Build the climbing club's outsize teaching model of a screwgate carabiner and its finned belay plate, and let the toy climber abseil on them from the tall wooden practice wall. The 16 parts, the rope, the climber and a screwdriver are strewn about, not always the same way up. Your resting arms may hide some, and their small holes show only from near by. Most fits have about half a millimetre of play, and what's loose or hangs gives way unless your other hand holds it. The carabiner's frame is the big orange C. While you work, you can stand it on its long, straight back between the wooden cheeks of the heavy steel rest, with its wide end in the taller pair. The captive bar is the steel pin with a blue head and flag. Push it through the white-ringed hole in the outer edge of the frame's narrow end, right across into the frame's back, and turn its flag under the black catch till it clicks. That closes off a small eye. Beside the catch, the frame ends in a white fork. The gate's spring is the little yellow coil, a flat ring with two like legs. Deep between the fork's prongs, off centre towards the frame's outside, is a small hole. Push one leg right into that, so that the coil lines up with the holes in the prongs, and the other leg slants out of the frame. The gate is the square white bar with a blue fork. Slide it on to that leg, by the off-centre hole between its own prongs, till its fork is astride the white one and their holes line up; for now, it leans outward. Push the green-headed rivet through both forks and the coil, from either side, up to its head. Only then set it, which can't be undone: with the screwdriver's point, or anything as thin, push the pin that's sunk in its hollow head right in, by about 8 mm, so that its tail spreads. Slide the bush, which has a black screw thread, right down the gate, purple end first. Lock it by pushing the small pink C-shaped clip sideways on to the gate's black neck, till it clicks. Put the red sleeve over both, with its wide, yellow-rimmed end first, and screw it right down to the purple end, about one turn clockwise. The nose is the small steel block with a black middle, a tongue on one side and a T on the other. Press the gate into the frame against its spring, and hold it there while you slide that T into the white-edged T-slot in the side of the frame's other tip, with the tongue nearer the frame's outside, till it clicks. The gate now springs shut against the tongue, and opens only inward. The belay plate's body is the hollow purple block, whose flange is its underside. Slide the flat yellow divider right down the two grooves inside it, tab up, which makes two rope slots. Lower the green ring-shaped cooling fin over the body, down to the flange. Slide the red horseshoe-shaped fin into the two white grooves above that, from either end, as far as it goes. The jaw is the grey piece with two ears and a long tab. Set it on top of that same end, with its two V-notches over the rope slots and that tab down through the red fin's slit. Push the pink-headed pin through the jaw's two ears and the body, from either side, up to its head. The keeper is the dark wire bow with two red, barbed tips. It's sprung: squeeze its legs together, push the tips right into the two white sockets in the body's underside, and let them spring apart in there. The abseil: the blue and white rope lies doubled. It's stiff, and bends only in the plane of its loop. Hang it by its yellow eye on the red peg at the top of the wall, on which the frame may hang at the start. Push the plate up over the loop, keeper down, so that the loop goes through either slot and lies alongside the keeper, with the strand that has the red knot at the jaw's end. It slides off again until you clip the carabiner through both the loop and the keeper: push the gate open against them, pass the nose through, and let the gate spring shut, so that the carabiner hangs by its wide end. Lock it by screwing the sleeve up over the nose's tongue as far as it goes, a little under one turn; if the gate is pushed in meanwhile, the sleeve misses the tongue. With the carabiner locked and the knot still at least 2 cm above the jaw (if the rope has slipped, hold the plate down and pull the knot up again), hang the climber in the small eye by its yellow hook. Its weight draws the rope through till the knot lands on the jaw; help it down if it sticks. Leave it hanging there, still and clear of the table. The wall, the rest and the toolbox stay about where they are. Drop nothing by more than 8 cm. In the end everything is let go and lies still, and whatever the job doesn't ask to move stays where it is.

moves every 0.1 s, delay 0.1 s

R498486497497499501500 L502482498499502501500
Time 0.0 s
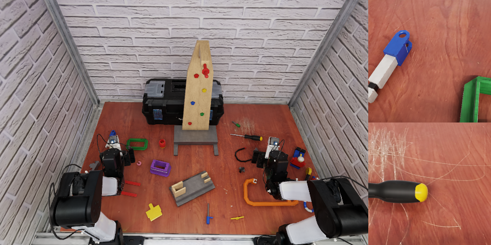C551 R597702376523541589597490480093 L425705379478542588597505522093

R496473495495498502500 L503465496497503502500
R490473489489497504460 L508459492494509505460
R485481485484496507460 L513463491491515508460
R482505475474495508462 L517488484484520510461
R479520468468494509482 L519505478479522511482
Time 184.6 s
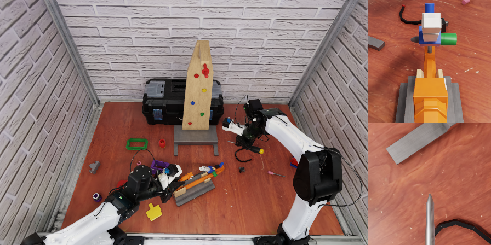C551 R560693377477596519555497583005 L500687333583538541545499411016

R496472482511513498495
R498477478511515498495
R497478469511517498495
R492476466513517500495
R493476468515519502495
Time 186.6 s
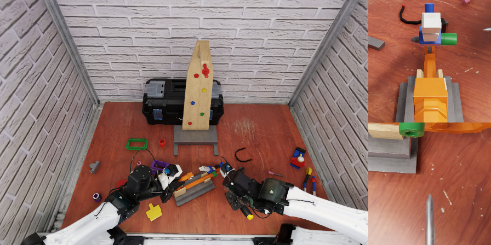C551 R545694324484588544587492549005 L500687333583538541545500411016

R490495503507505510495
R490495507507504509495
R489494510507504509495
R488494513507503508495
R487495514506503508495
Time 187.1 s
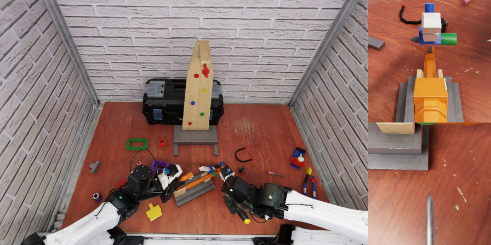C551 R543696322481588544589496546005 L500687333583538541545500411016

R488496513506502507495
R491496512505502506495
R493495510505502506495
R494494509505502506495
R495494508505502505495
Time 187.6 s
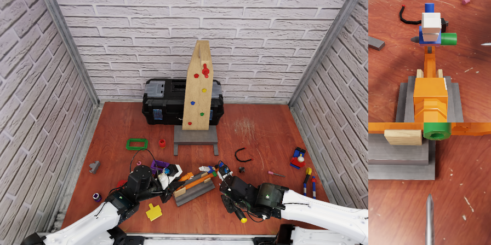C551 R541697323479587545589497546005 L500687333583538541545500411016

R495494508505502505495
R495494508505502505495
R496494508504502505495
R497494507504501504495
R499494505503501503495
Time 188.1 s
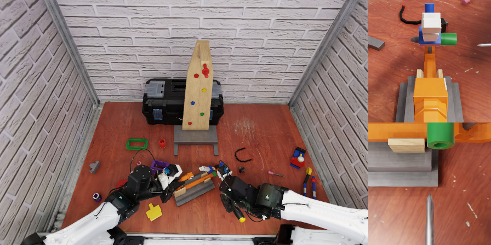C551 R540697324477585547589499545005 L500687333583538541545500411016

R500496503
hold
hold
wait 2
R501501502
R501502505500498498495
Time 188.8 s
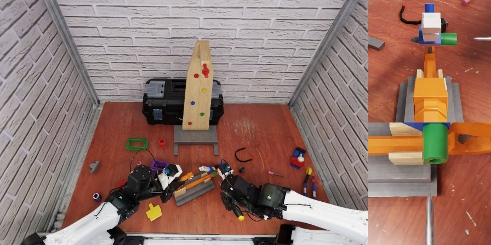C551 R540695326476583549590500544005 L500687333583538541545500411016

R500502507
R498502506500497499495
R496503505499496500495
R494503505498496500495
R493503504498496500496
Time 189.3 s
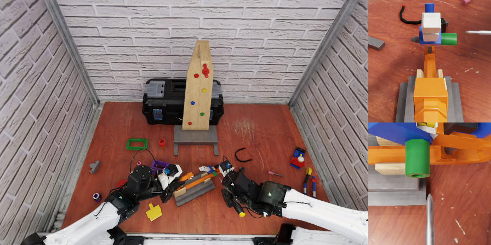C551 R541695329477583551590498543005 L500687333583538541545500411016

R492503503498497500495
R492501501498497501495
R492499500498497501496
R493499500499498502495
R493498499
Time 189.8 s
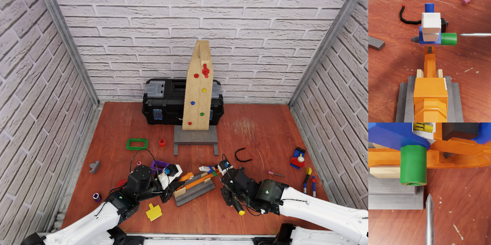C551 R541696330477584550589498545005 L500687333583538541545500411016

R493498499
R494499499
R494499499
R495498500
R496497500
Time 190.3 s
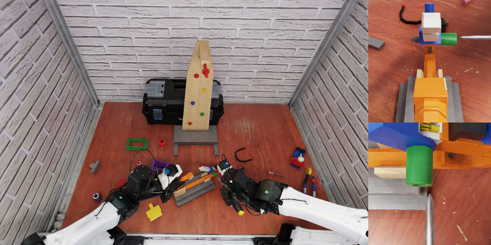C551 R540697330476584549589499545005 L500687333583538541545500411016

R497496501
R498497501
hold
hold
hold
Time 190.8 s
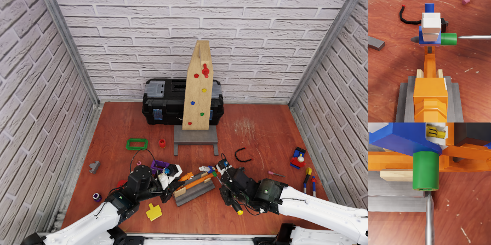C551 R539696330475584549589500546005 L500687333583538541545500411016

hold
R499500500
hold
R499501500
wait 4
R499500500
R498500500
R498500501
R498499502
R498499504
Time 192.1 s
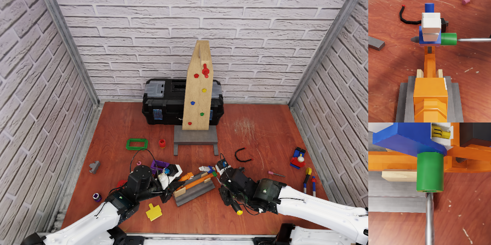C551 R539696330476584549589499546005 L500687333583538541545500411016

R498498504
R498498504
R499498503
R500499502
R501499502
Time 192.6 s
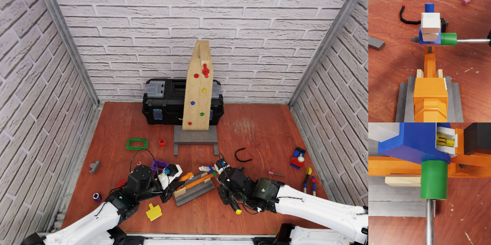C551 R538696331475584549589499546005 L500687333583538541545500411016

R501499502
hold
R499499504
R497499507
R496500510
R494500511
R493498513
R492499514
R492499514
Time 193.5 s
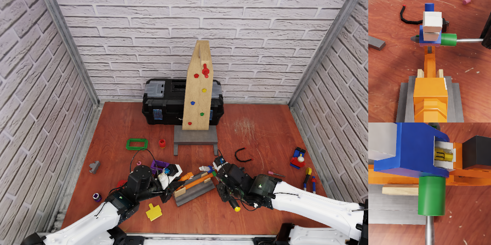C551 R537696333476585548589499546005 L500687333583538541545499411016

R492499514
R491500515
R489500518503501503496
R500500500500500500496
hold
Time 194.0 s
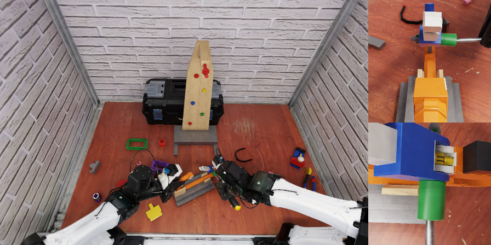C551 R537696334478586545588498547005 L500687333583538541545499411016

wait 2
R503500496
R505500491
R507501488
R508502489
R508503489
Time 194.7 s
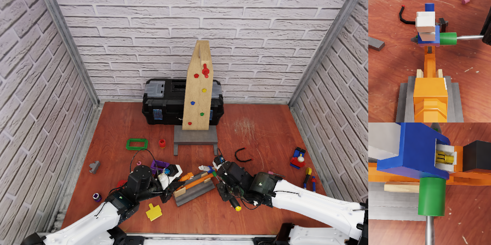C551 R537695332477586546588498547005 L500687332583538541544500410016

R508503488
R509504487
R510504486
R510504486
R510505489
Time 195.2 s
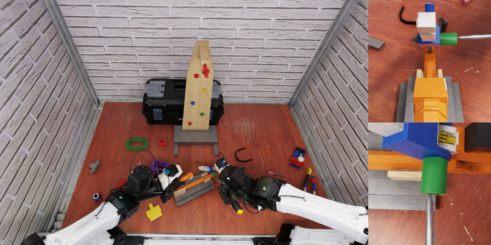C551 R538694330476585547588499547005 L500687332583538541544500410016

R511507491498501497495
R511509493498501496495
R510510493498501496495
R510509494498501497495
R510509494498501497495
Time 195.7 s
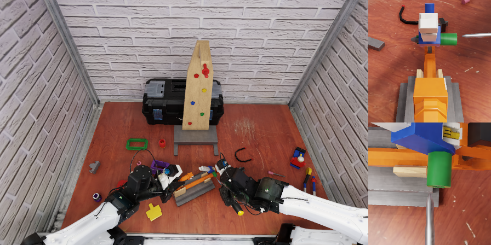C551 R538694328475585547588500548005 L500687332583538541544500410016

R508507495499501497495
R505504497
R502501498
hold
hold
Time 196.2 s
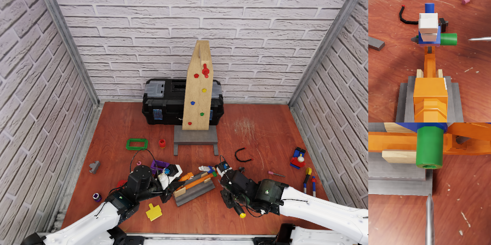C551 R541696327478586546588498547005 L500687332583538541544500410016

hold
hold
hold
L500500500500500500520
L500500500500500500520
L500500500500500501514
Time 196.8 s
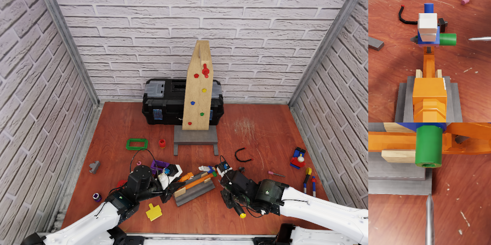C551 R541696327478586546588498547005 L500687332583538541544499410028

hold
hold
L499498502
L500498502
L500497502
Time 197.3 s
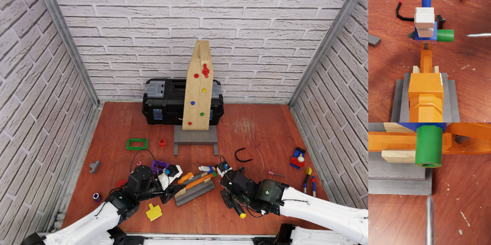C551 R541696327478586546588498547005 L500688332583539540544498410035

L500497503
L500497503
L500497503
L500497502
L500497502
L500498501
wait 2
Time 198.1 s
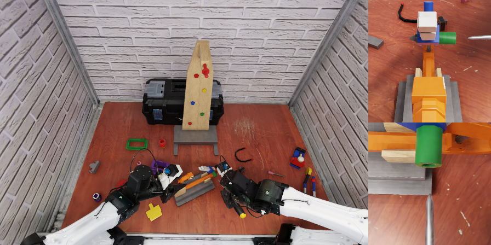C551 R541696327478586546588498547005 L500687332583539541544499410035

hold
R512498510500500497495 L490496496
R523496520500501495495 L480493493499499500500
R533494527500501493495 L472489488
R523493519500499495495 L480495488
R518490518499494495495 L487506492493500502512
R516486523498492494495 L491512497490498503512
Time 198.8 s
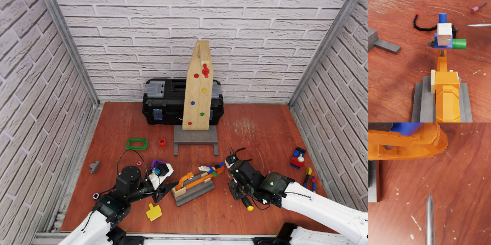C551 R551696334487587547590491542005 L493681331582535546548502412037

R519484529498492494495 L490514503489495503507
R517486534496489494495 L490510505490494501500
R513490534494485494495 L491508506490493501500
R511490537493482494496 L491508507490493500500
R506492539493480497496 L491507507490492500500
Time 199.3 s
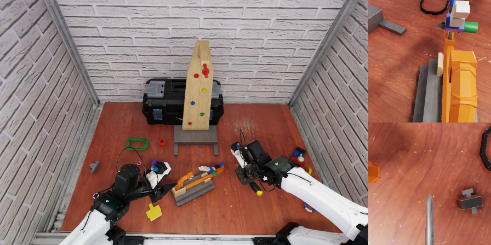C551 R560692347492590543587486547005 L490684333578541547552497415046

R502494540492478499496 L490507508491492500500
R500496541492477500496 L490507507491492500500
R497497527494481501496 L492505505493494500500
R496499526495481503496 L492506505493494500500
R497502528494481505496 L492506505492493500500
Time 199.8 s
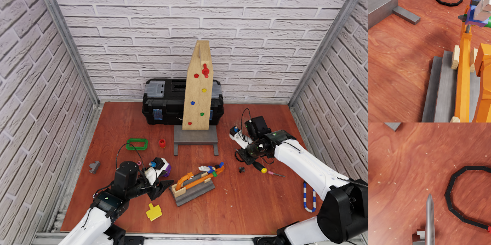C551 R564691363489593534577486563005 L487685335574545549559492419046

R497504539494480506496 L490507507492492500500
R498504530495485505496 L492506505493493499500
R497506526496484506496 L491506505493493499500
R497507527496482507496 L491506505492493499500
R498509535496481508496 L490506507492492500500
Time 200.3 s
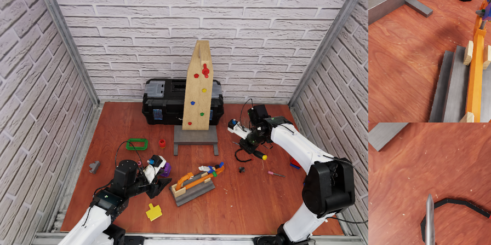C551 R564693376481594527565491575005 L484686337571548552564488424046

R502514539497481509496 L488506508491491500500
R503517536497481510496 L486508508490490500500
R499512522498484509496 L488507506491491500500
R499511520498485509496 L487508505490490500500
R499511519499485509496 L486508506490489499500
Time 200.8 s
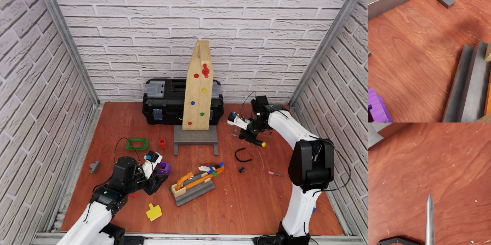C551 R568699392472594521552496586005 L480688341565554554571483431046

R501513525500485510496 L482509508489487499500
R505518524500485510496 L480510508488486500500
R507519521499486510496 L478511508487485500500
R507517519500486510496 L477511508486484500500
R506516517500486511496 L474512507485482499500
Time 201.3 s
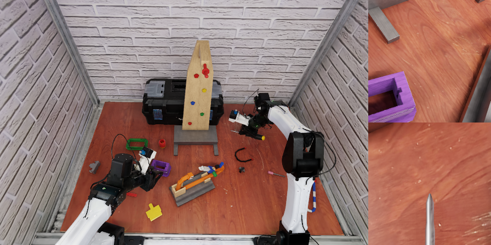C551 R571705403463591519538496592005 L474690344556560557580478445046

R506517515501486511496 L473513505484481499500
R504525509500489510496 L470514504483479499500
R501532503499492508496 L468514503482478499500
R497530498498494507496 L466515502482477499500
R495527498498496507496 L465515500481477498500
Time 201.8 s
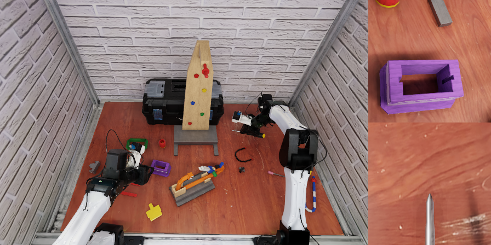C551 R575713409457589517528495596005 L463693348542569558591471469046

R495519497498497506496 L465515497481476498500
R495513496498498506496 L465515495481476498500
R495509496497498506496 L466515492482476498500
R496508496497499506496 L465515491481475498500
R496507495497499506496 L466514488481475498500
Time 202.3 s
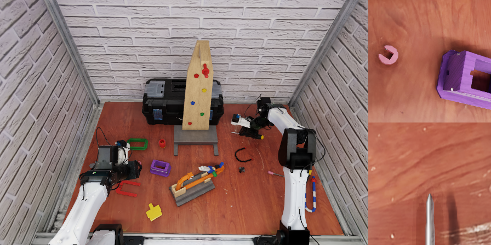C551 R575717410456588517526494596005 L450696350526580554595468501046

R496507496497499506496 L466513487481475497500
R496507495497499505495 L467513484482475497500
R498506496497499503496 L467514482482475497500
R500502497 L469513479481475497500
R501499498 L469512478481475497500
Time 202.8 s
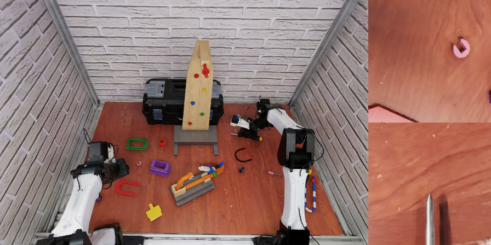C551 R573719409452587515525497597005 L436698348513588545589470534046

R501498499 L470511476481474497500
R501498500 L471511474481474497500
R500498501 L473510471481474497500
R500498502 L474509470481474497500
R500499502 L475508468481474496500
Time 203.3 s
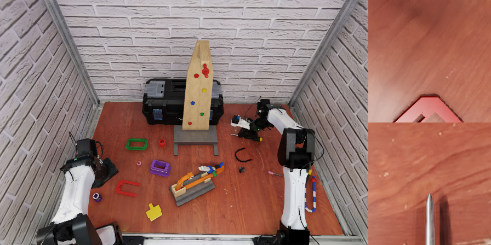C551 R573719408451586513525499597005 L424699343503595531574477563046

L476507467481474496500
L479507466482476496500
L484506468483478496500
L489506470484481496500
L495505476487486497500
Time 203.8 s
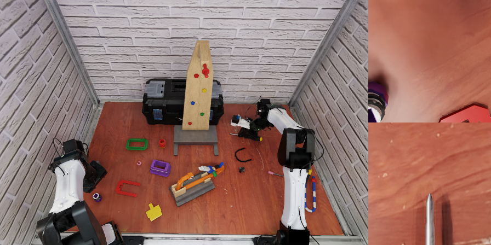C551 R573719408451586514525499597005 L414700336499599517553486584046

L497505478489488497500
L497504478489489497500
L496504479489489497500
L496504479490489497500
L498504479490490497500
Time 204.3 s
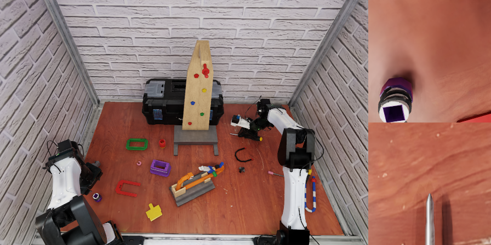C551 R573719408451586514525499597005 L411700333498599510543492590046

L498504479490490497500
L499504481490491497500
L501504483491493497500
L502504485492494497500
L503504486493495497500
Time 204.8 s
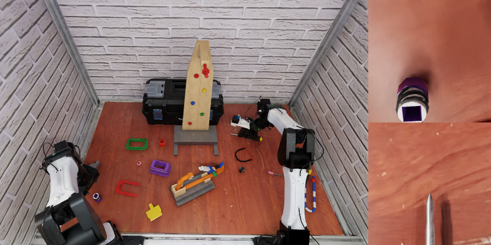C551 R573719408452587514525499597005 L409700330498600506537495593046

L503504487494496497500
L504504487494496497500
L504504487494496497500
L504504489494497498500
L503503492496498499500
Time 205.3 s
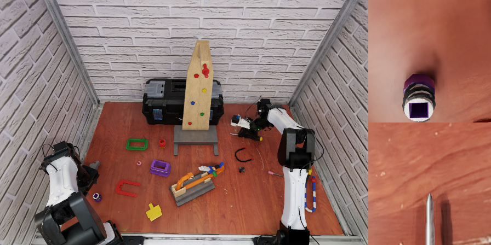C551 R573719409452587514525498597005 L409700329499600503535498594046

L502502495
L502501497
L502501498
L501501499
hold
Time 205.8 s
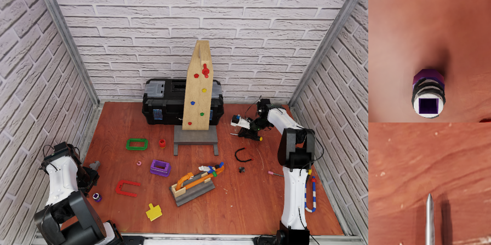C551 R573719409452587514525498597005 L409700327500600500533500594046

hold
hold
R500500500500500501520
R500500500500500501520
R500500500500500500515
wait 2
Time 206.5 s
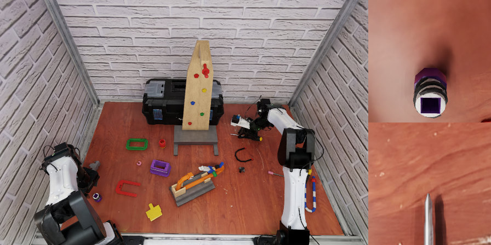C551 R573719409452587514525498597024 L410701327500600500533500594046

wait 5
R507487497 L501515501
R514474494499501501500 L502530501500501500500
R517467493 L502535501
R511470488495506502512 L499533505501502500500
R501474484492510503512 L496532509
R493477481490513504507 L496531508
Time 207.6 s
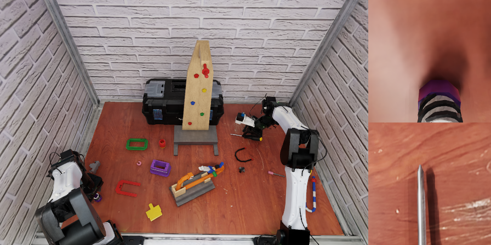C551 R579715408452587513528501596032 L411711325501600498533501594046

R489477481489514504500 L497529507
R487477482489515504500 L496519508
R486479482489515505500 L496510507
R486480481489515505500 L497504506
R487480482489515505500 L499503503
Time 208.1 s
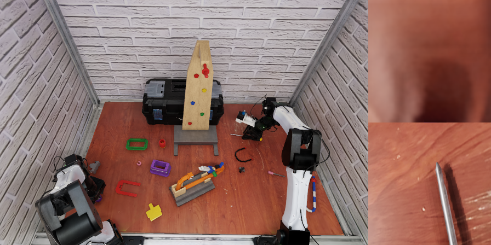C551 R577713403452587510544515589036 L410719326500600500533500594046

R487479483489515504500 L500503501
R486479482488516504500 L501503501
R485479480487517504500 L501503500
R485479479487517504500 L501502500
R485479479486518504500
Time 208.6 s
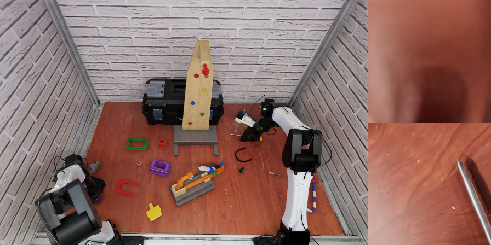C551 R574712398451587506559528576036 L410719326500600500534500594046

R485479479485519504500
R485479478484520504500
R484480477484521503500
R484479476483522503500
R484479476483522503500
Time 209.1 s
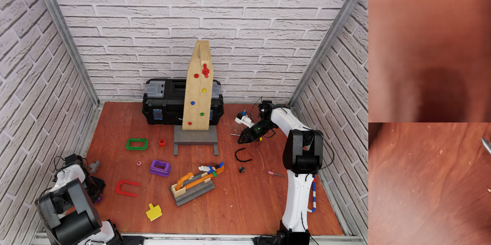C551 R570710392450586501573542554036 L410719326500600500534500594046

R484479477482523502500
R484480476482523502500
R484480475481523501500
R484480474481523501500
R485480475481523501500
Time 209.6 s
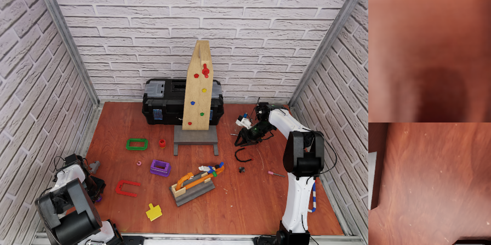C551 R566708386449586495583551522036 L410719326500600500535500594046

R485481474481523500500
R485481474481523500500
R485481474481523499500
R485481474481523499500
R486482474481523498500
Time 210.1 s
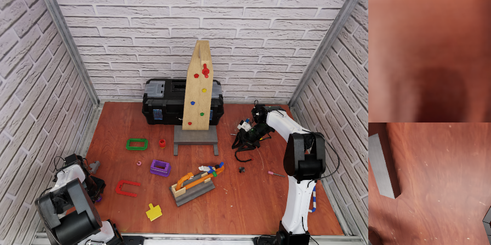C551 R561706379448585489585551487036 L410719326500600500535500594046

R486482474480523498500
R486483474480523498500
R486483474480523497500
R487483473480523497500
R488483474482521496500
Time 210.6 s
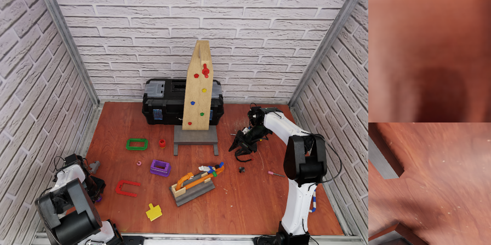C551 R556703372447583484579541454036 L410719326500600500535500594046

R489483475483520496500
R490484477484518496500
R491485478485517497500
R492487478485516497500
R492487478486515496500
